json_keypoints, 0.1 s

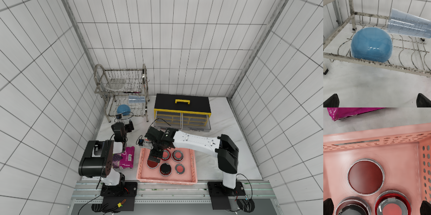R 176 111 114, 6 34 -94, 98 -18 0, 92. L 397 330 105, 93 14 -35, 18 -98 9, 92. Camera -124 68 886, 64 0 -77, 0 -100 0
{"right": {"points": [169.0, 70.0, 226.2, 121.2, 121.4, 113.9, 231.3, 100.9, 113.5]}, "left": {"points": [286.0, 312.9, 146.8, 407.5, 275.0, 110.1, 387.2, 384.7, 100.5]}}

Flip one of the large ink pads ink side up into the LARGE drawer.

{"right": {"points": [166.0, 70.2, 221.6, 118.5, 121.8, 109.3, 228.5, 101.0, 109.0]}, "left": {"points": [286.0, 312.9, 146.9, 407.5, 275.0, 110.2, 387.2, 384.7, 100.6]}}
